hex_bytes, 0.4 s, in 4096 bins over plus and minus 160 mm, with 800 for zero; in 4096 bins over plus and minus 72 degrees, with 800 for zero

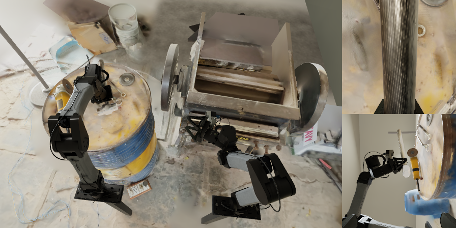R 97 798 440, -84 2 54, 2 100 0, 92. L -308 844 605, 4 93 38, 96 -14 25, 27. Camera 988, 2 85 52, 100 -2 0

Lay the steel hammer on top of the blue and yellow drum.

800800800800800800000835731A3E9407855ECFFF
